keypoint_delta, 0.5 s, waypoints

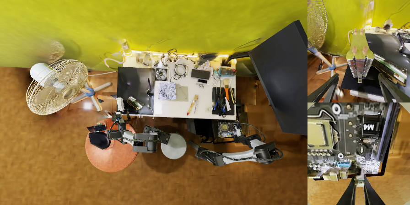R 748 1413 -186, -1 100 8, 100 0 5, 18. L -230 1137 30, -11 34 93, 99 0 12, 88. Camera 1834, 1 100 9, 100 -1 0

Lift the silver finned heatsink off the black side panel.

R500500500518500501483500499 L505504507528465500518477519
